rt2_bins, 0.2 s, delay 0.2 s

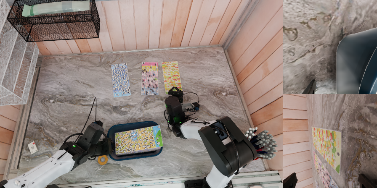R 424 -216 49, 85 -17 -49, -49 3 -87, 90. L 201 114 23, 18 -40 -90, 3 -91 41, 42. Camera 55 -32 861, 43 -2 -90, -7 -100 -1

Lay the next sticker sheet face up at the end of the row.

0 111 132 145 129 128 167 0 128 127 128 128 128 128 136
